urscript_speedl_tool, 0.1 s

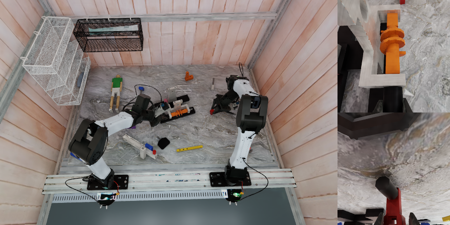R 255 924 531, -45 88 -11, 20 -2 -98, 28. L -32 881 468, 72 64 26, 30 5 -95, 20. Camera 966, -1 87 49, 100 1 0

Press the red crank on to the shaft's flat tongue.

speedl(in_tool([-0.001, -0.003, -0.003, 0.02, -0.01, 0.03]), a=5) # right
rq_move(181) # right
speedl(in_tool([0.000, 0.000, 0.000, 0.00, 0.00, 0.00]), a=5) # left
rq_move(255) # left
